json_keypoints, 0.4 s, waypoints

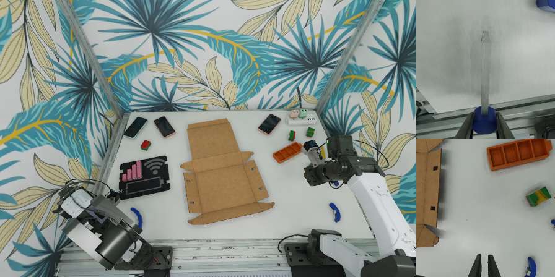R 234 -302 171, 41 11 -91, 26 -97 0, 6. L 96 461 44, -8 2 -100, -26 -97 0, 23. Camera -128 65 859, 62 0 -78, -2 -100 -2
{"right": {"points": [185.0, -315.3, 280.3, 230.3, -289.6, 171.3, 237.1, -314.8, 171.4]}, "left": {"points": [104.6, 458.4, 163.5, 90.0, 440.3, 43.8, 101.1, 481.9, 44.0]}}

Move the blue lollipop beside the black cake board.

{"right": {"points": [184.9, -315.1, 280.2, 230.0, -289.4, 171.2, 236.9, -314.5, 171.3]}, "left": {"points": [104.5, 457.8, 162.8, 90.8, 442.8, 43.1, 100.1, 477.9, 43.2]}}
